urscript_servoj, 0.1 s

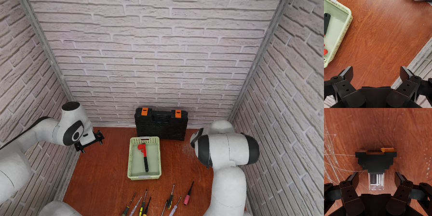R joints -32 25 -18 -134 19 157 -51, 501 -384 24, 0 -1 -100, -29 -96 1, 65. L joints 34 -37 28 -147 18 113 88, 370 326 314, 0 0 -100, -57 82 0, 85. Camera -121 -52 1157, 69 0 -73, 2 -100 1
servoj([-0.5558, 0.4381, -0.3167, -2.3462, 0.3400, 2.7459, -0.8839]) # right
rq_move(60) # right
servoj([0.5855, -0.6470, 0.4972, -2.5731, 0.3214, 1.9689, 1.5278]) # left
rq_move(0) # left

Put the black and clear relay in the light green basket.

servoj([-0.5576, 0.4416, -0.3144, -2.3451, 0.3381, 2.7487, -0.8828]) # right
rq_move(61) # right
